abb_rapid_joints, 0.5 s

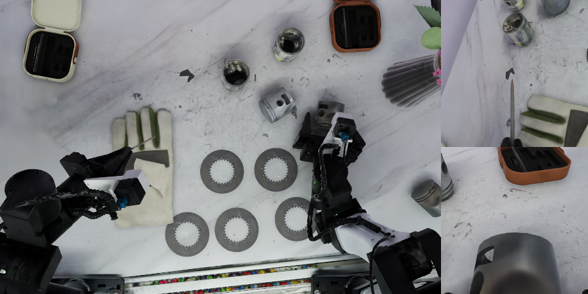R joints 22 106 20 57 29 14, 368 -241 25, 89 -16 -43, -18 -98 1, 85. L joints -13 59 42 -20 24 57, 295 164 193, 61 -57 -55, -78 -33 -53, 2. Camera 274 12 865, 5 -2 -100, -1 -100 2
T_ROB_R: MoveAbsJ [22.2,105.6,20.4,57.3,29.2,13.8], vmax, fine, tool0;
T_ROB_R: g_MoveTo 85.3;
T_ROB_L: MoveAbsJ [-12.7,59.2,41.9,-19.7,23.6,56.8], vmax, fine, tool0;
T_ROB_L: g_MoveTo 2.1;

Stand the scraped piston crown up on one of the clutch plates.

T_ROB_R: MoveAbsJ [22.2,105.6,20.4,58.0,29.4,13.8], vmax, fine, tool0;
T_ROB_R: g_MoveTo 82.4;
T_ROB_L: g_MoveTo 0.0;
